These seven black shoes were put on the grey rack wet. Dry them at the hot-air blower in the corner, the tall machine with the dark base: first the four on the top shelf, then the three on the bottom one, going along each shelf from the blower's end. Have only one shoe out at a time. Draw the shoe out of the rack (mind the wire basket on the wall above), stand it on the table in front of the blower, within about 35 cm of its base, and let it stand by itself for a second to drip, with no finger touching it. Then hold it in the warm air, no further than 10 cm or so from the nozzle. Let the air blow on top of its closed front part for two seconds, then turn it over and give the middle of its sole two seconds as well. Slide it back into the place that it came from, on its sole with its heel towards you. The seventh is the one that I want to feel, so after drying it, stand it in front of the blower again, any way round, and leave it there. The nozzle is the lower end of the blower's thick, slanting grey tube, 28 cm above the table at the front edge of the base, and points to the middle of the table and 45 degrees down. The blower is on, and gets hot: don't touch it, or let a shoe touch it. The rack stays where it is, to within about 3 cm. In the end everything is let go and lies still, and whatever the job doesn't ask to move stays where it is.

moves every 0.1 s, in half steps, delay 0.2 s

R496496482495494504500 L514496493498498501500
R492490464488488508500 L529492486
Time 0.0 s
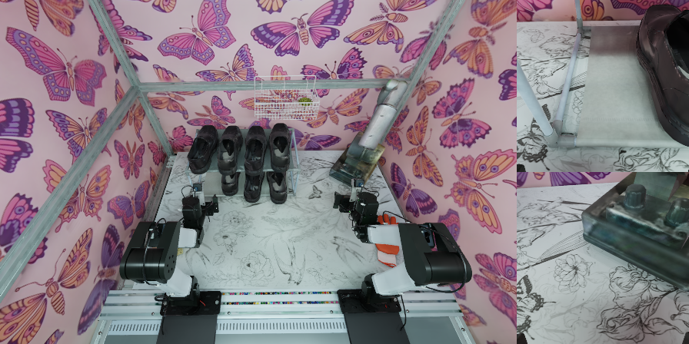C550 R593697381504541591600501495093 L438697379495537593600503505093

R491456444494482512500 L547478482
R494430432499478516500 L554466479502496499500
R495404418508476516500 L550466479502494499500
R490390409510474515500 L543472479499490498500
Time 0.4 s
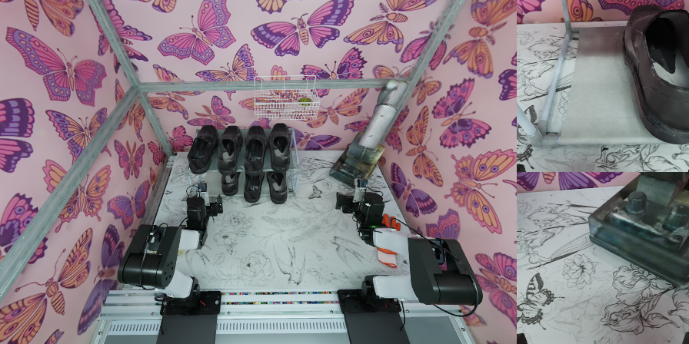C550 R594690377500539592600504499093 L445694377497537593600504502093

R485382403512474512500 L554466479499490498500
R486376405513474509500 L571452477499490498500
R488362408516480506500 L597424481505492497500
R489356408519484502500 L609408482507490497500
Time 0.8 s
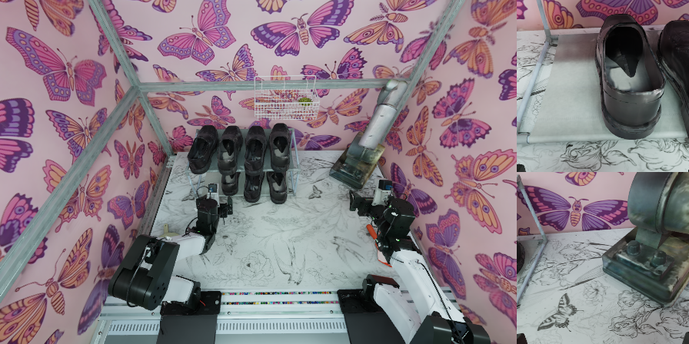C550 R596666363491524597599509507093 L457690374500536593600504499093

R488380419515488499500 L609406483506490499500
R490402432512492497500 L604408486504488500500
R487434453507494497500 L599408490504486503500
R487450464505496497500 L603414493503488505500
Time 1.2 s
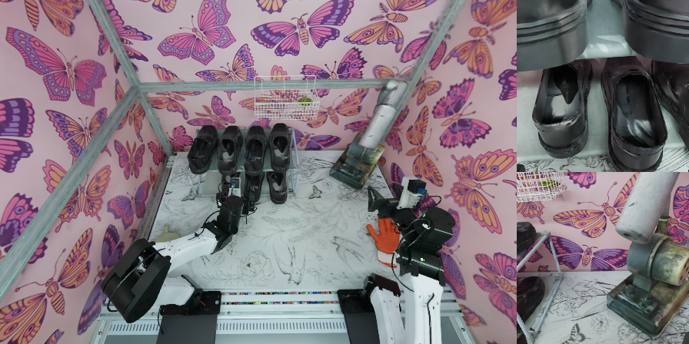C550 R598640350490507599599505510093 L481675371506530595600501493093

R487472477 L605418497503488505500
R491484486 L604418499503490505500
R492490493 L583430503504490503500
R495490494 L563442503504490503500
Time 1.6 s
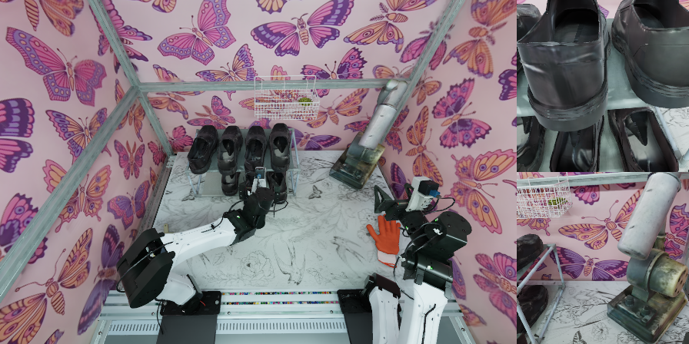C550 R597633345490504599599504510093 L503658370508525596600500492093

R495488494 L537462503501490502500
R495488494 L526472503501492502500
R495490494 L510484502501492502500
R496494495 L500492500499494503500
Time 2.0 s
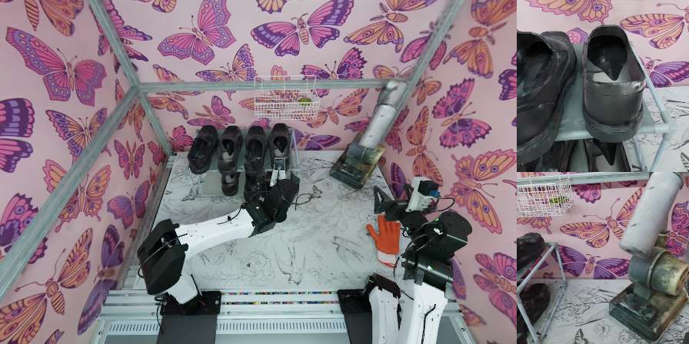C550 R597633345489504599599504511093 L516648371508523597600499492093

R498496496 L496498500499494503500
L496496500
L498494501
L498494501
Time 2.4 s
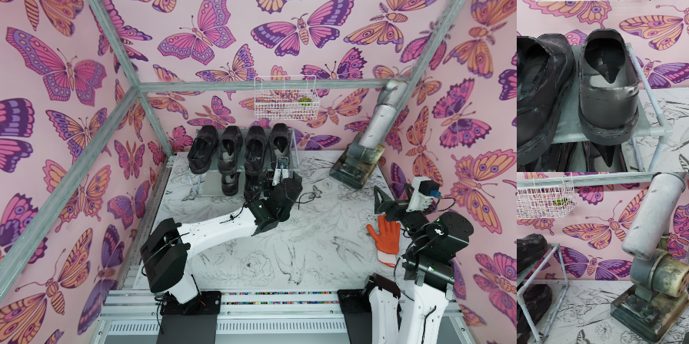C550 R596632344488504599599504512092 L517648371507523597600500493093

L498496501
hold
hold
hold
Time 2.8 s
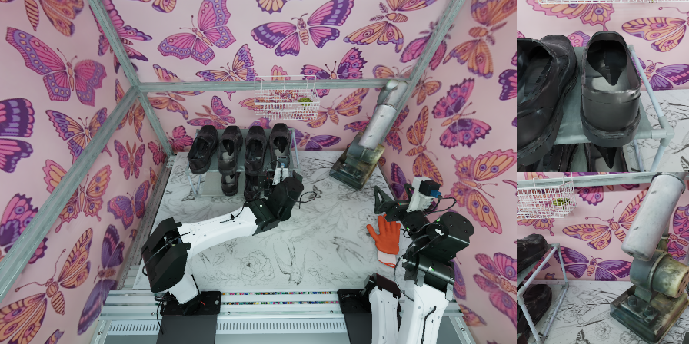C550 R596631344488504599599503512092 L517647371505523597600500495093

hold
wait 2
L508512516494504501500
L513528532487506500500
L519542558482506500500
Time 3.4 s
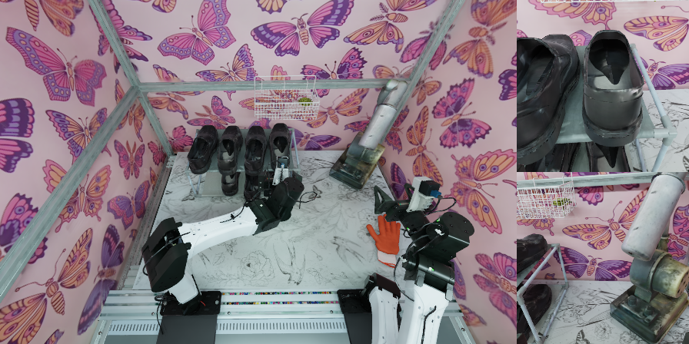C550 R596631344488504599599503512092 L516647371505523597600500495093

L519554577478506500500
L514548586480506500500
L513540584483508501500
L513526578488508499500
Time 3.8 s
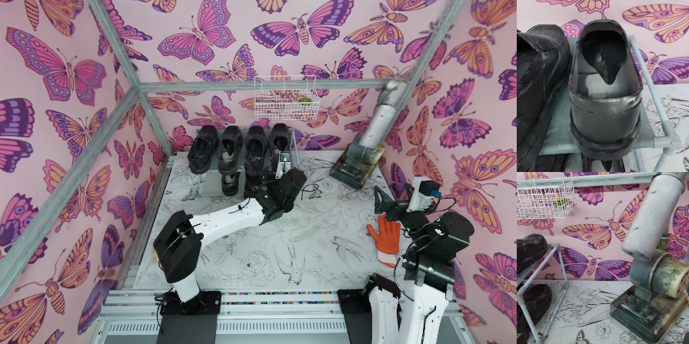C550 R596631344488504599599503512092 L519652380504529595600500495093

L511516574491506500500
L510512564496506500500
L508510554496506502500
L505510538496506502500
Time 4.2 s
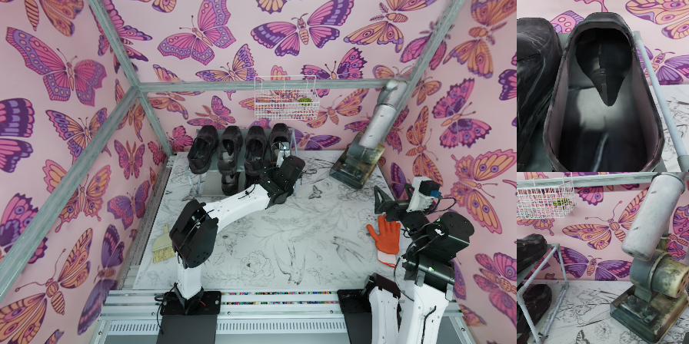C550 R596631344488504599599503512092 L521655393504534594600499496093

L504506531
L502504519
L502506513
L502508508
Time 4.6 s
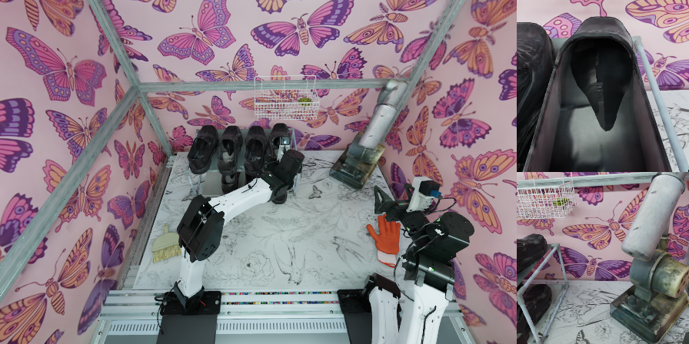C550 R596631344488504599599503512092 L521656399505535594600498496093

L499508507
L499508507
L499506507
L498506505
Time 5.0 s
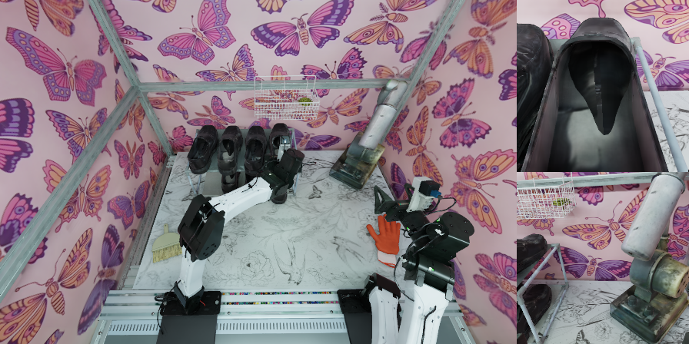C550 R596631344488504599599503512092 L522656399505535594600498495093

L500506504
hold
hold
hold
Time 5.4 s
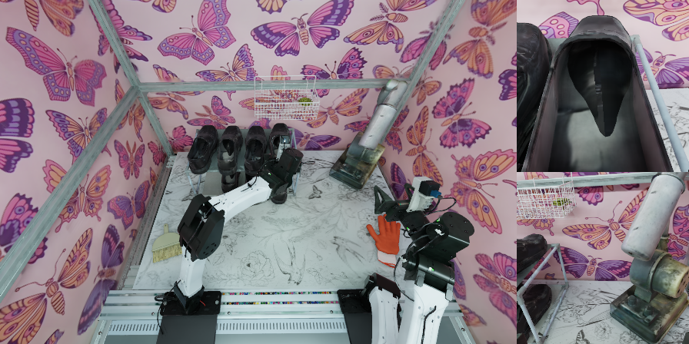C550 R596631344488504599599503512092 L522656400506536593600499494093

hold
hold
L496498502500500500460
L494498505500500500460
L494498505500500500460
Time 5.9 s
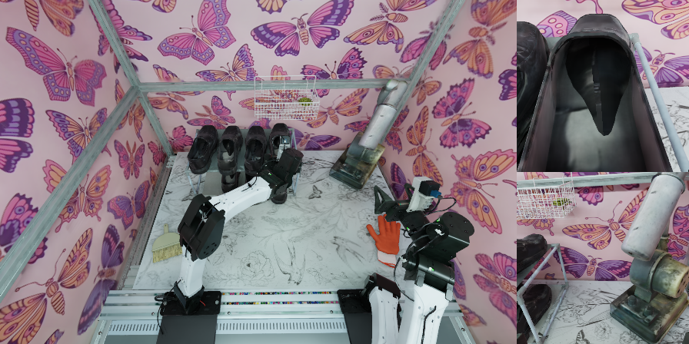C550 R596631344488504599599503512092 L522657400506536593600499493084

L497500504500502500460
L504430500514502487460
L513362498529504473460
L543350469531518468490
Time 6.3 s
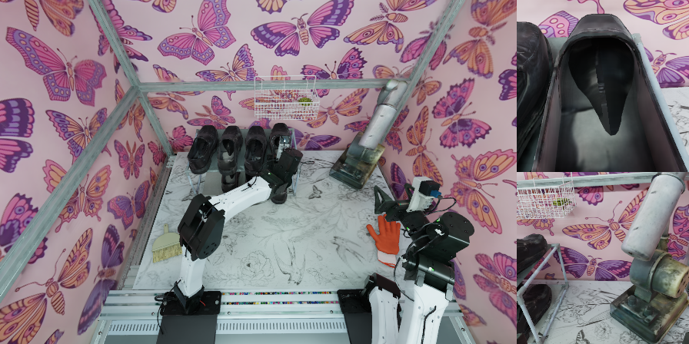C550 R596631344488504599599503512092 L521657400506536593600499494070

L574342441536530463490
L596340408536542459490
L615334379538554455490
L619338368540558450490
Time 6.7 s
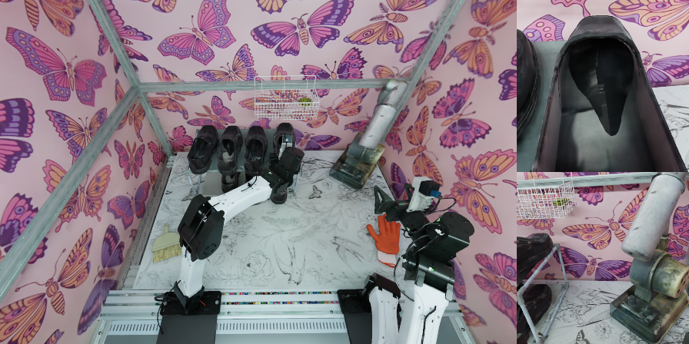C550 R596631344488504599599503512092 L527654398514536592599497486070

L612346372540556448490
L603376382538554449490
L597400387537554452490
L587446399535552461490
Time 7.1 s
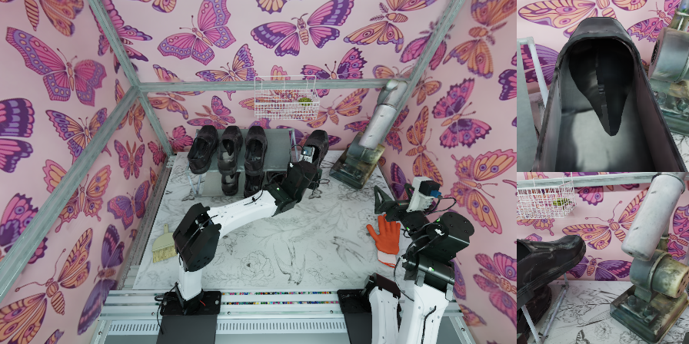C550 R596631344488504599599503512092 L547651379544529585590490457070

L582478408536548468490
L571504426534542473490
L566530444532536478490
L552538460528528480490
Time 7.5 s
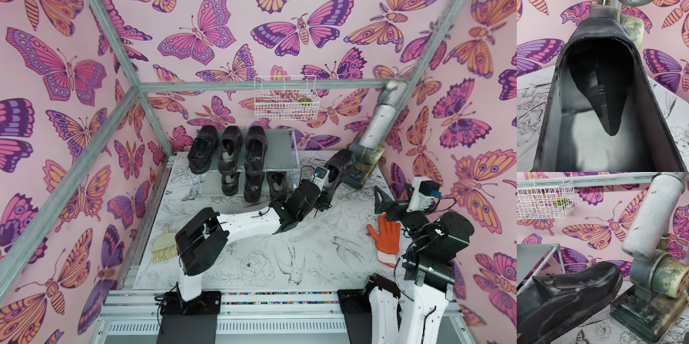C550 R596631344488504599599503512092 L559662364565526571575490435070

L543532469527522478490
L536506478525516473490
L535484486525512468490
L531460492525508464490
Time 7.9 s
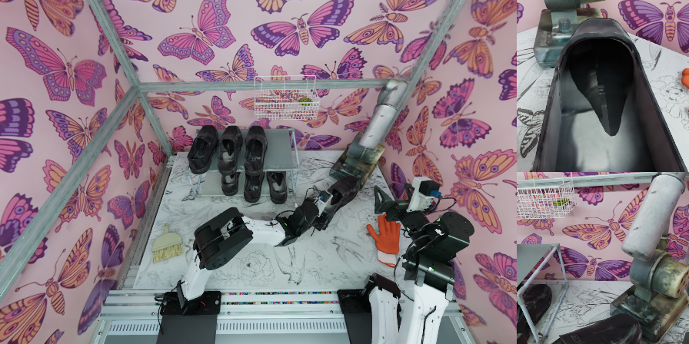C550 R596631344488504599599503512092 L564688357572533562566497425070

L529448495524506462490
L522444496519504466490
L521446497517502470490
L514466491510502480490
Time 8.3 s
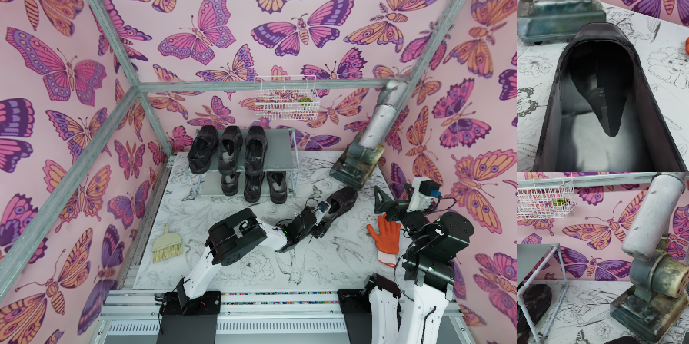C550 R596631344488504599599503512092 L565701356573534559563499423070

L507490488505502491490
L499502489501502497490
L493518490499500503490
L493518490
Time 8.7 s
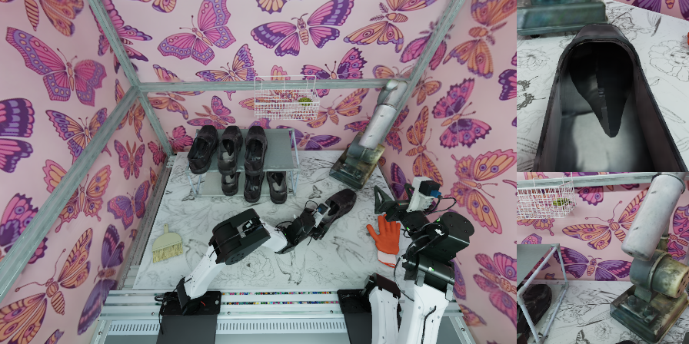C550 R596631344488504599599503512092 L565704356573534559563499422070

L495516489
L493516490
L493516490
L495516489499500503524
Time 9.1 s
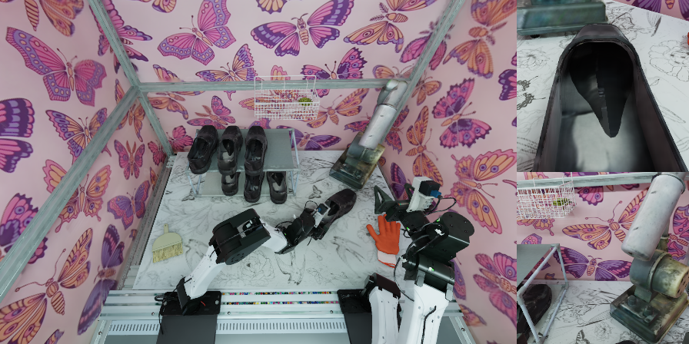C550 R596631344488504599599503512092 L565704356573534559563499422070

L495516489499500503524
L496514491499500503521
L499506494
L500498496
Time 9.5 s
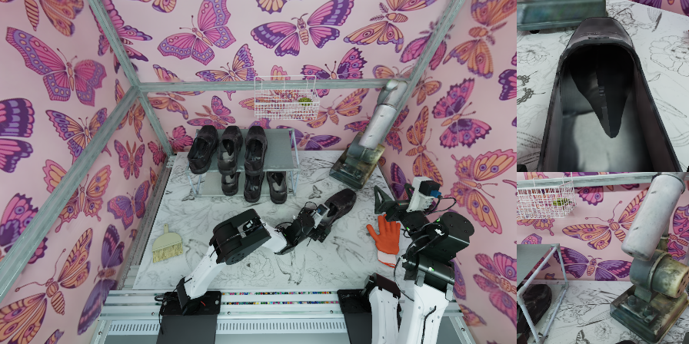C550 R596631344488504599599503512092 L564706356573535559563499422092

L502494499
L500494500
L501494502
L501494502
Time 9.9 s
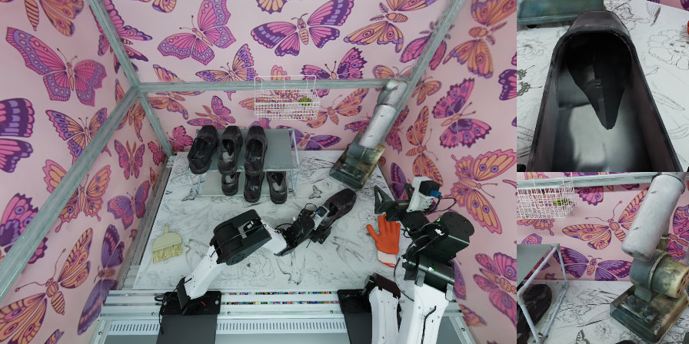C550 R596631344488504599599503512092 L564707355573535559563500422092

L501496502
hold
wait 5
L504500503500500500460
L506500504500500500460
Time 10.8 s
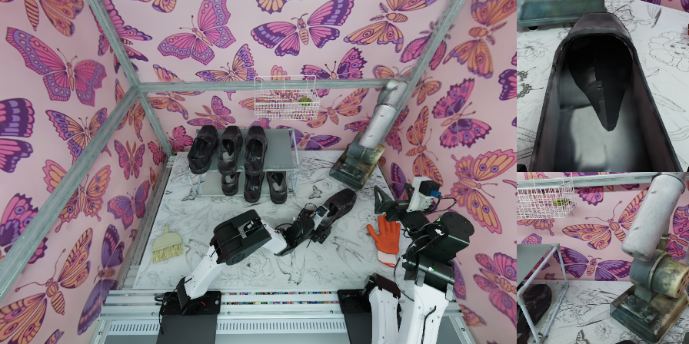C550 R596631344488504599599503512092 L564706355573535559563500422092

L506500504500500500460
L508500503500502500460
L515438508506500488460
L523376516512498479460
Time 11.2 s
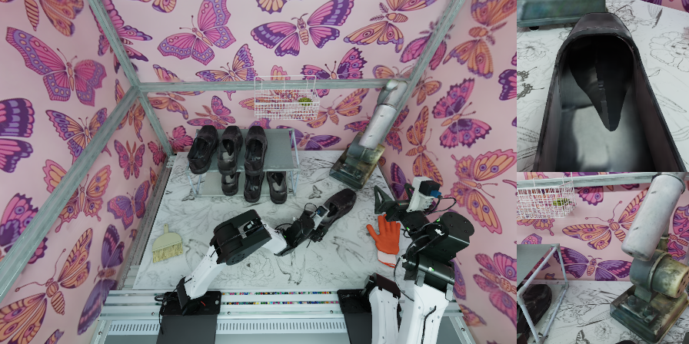C550 R596631344488504599599503512092 L564706355572535559563500423069

L515352513508498485490
L509328509504496494490
L510304515501494497490
L516288524499492498490
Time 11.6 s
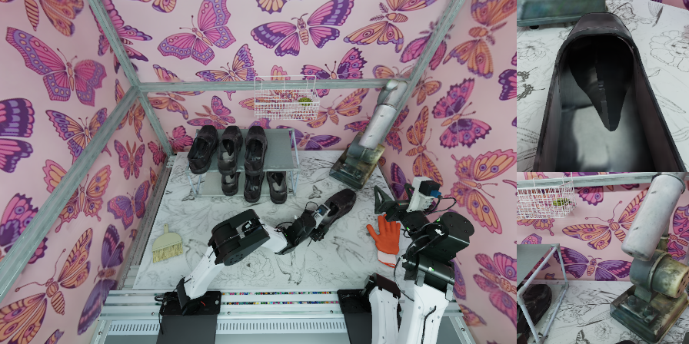C550 R596631344488504599599503512092 L564704355571539559563501423069

L524290531501490497490
L521308534499488498490
L510348531495486504490
L500382529492486511490
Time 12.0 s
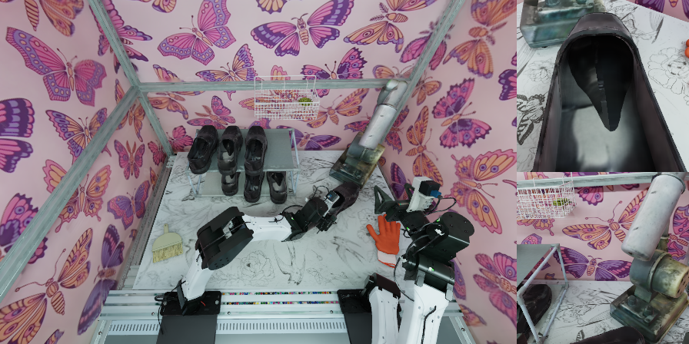C550 R596631344488504599599503512092 L567686358566548558565503424069

L509380533497488499490
L523374540504488489490
L522400532506492484490
L512420525507492483490
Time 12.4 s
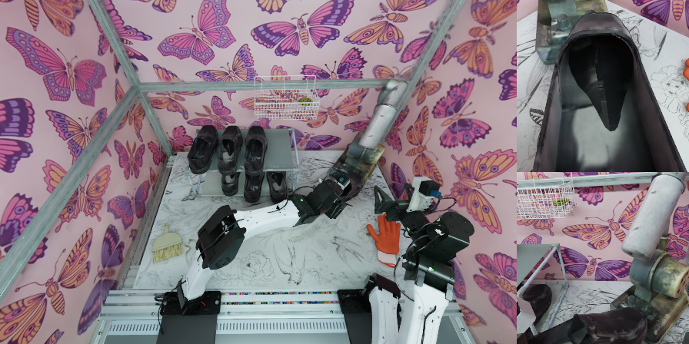C550 R596631344488504599599503512092 L570671361561554558567504426069

L501436517508492485490
L502436519507492483490
L506428522510494480490
L508422523511494477490
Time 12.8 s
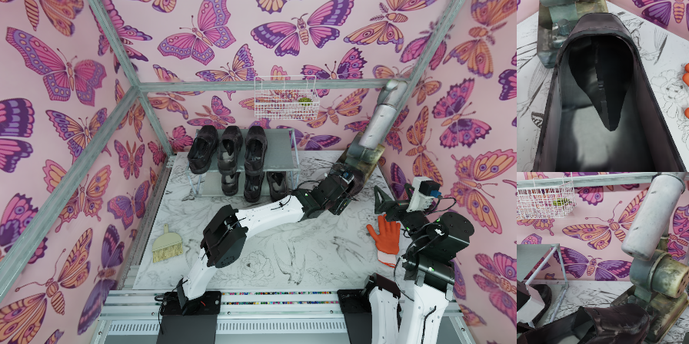C550 R596631344488504599599503512092 L571669361559557557567505426069

L509422520512494479490
L509430518510494480490
L506446513510496484490
L503466507506498490490
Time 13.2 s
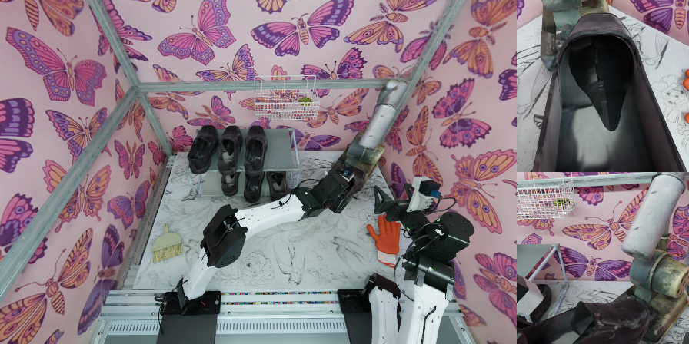C550 R596631344488504599599503512092 L572666363560554559569503428069

L498482501
L498488496
L498490496
L498490496
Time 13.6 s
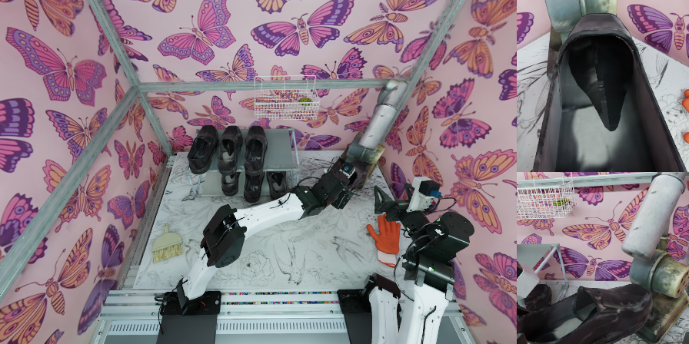C550 R596631344488504599599503512092 L573662364561549562570502429069

L496490497
L498490496
L498490496
L498492496
L498492496
L499496498
hold
L499504498
L500506500
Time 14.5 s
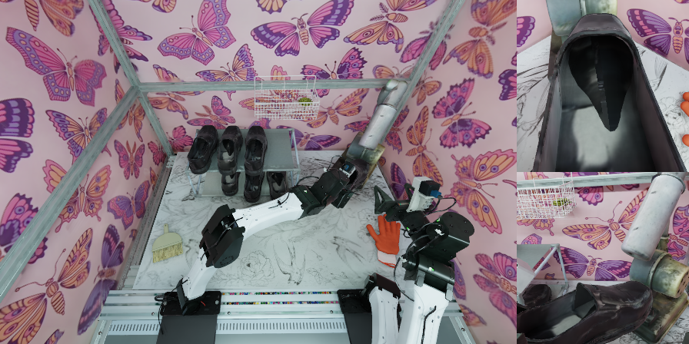C550 R596631344488504599599503512092 L572660364562548562570502429069

L502506499
L502506499
L500506500
L500506500
L501506497
L500506500
L500506500
L500506500
L499504498
L500504500
L500504500
L500506500
L499504498
L502504499
L508492507493482472490
L514478515489464443490
L518492514480448416490
L513504514474436399490
L519518507469436384490
